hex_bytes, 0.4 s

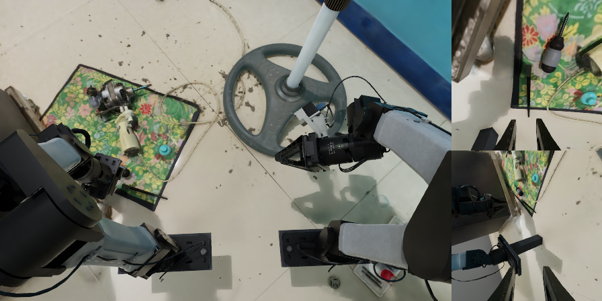R 136 590 148, -84 54 -2, 54 84 2, 31. L -287 720 115, 2 100 -2, 29 2 96, 23. Camera 846, 1 96 27, 100 -1 0

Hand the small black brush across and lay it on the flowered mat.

800800800800800800A567FC7FA807800800800BD5
